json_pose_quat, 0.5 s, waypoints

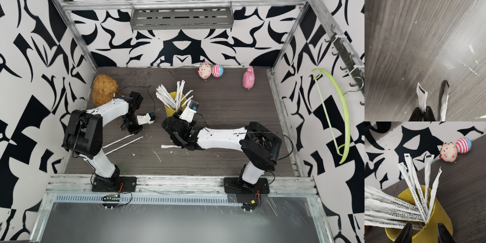R 297 -16 184, 96 -3 -27, -15 -88 -46, 28. L 259 235 34, -4 6 -100, -88 -47 1, 6. Camera -192 -35 917, 50 3 -86, 1 -100 -2
{"right": {"position": [0.297, -0.016, 0.184], "rotation": [0.140, -0.769, 0.205, -0.589], "gripper": 0.028}, "left": {"position": [0.259, 0.235, 0.034], "rotation": [0.017, -0.857, 0.514, 0.034], "gripper": 0.006}}

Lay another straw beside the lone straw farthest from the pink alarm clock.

{"right": {"position": [0.315, -0.024, 0.180], "rotation": [0.122, -0.761, 0.250, -0.586], "gripper": 0.029}, "left": {"position": [0.252, 0.232, 0.021], "rotation": [0.017, -0.858, 0.511, 0.034], "gripper": 0.004}}
